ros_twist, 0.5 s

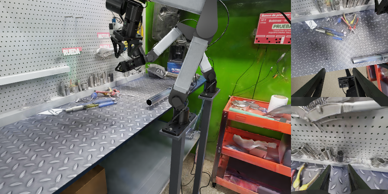R 536 10 129, 93 14 -35, 14 -99 -2, 42. L 247 282 267, 41 -7 -91, -17 -99 0, 65. Camera -231 826 352, 53 -77 -36, -83 -56 0

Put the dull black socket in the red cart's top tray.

right_twist: {linear: {x: 0.004, y: 0.006, z: -0.003}, angular: {x: 0.00, y: 0.00, z: 0.01}}
right_gripper: {position: 0.043}
left_twist: {linear: {x: 0.000, y: 0.000, z: 0.000}, angular: {x: 0.00, y: 0.00, z: 0.00}}
left_gripper: {position: 0.065}
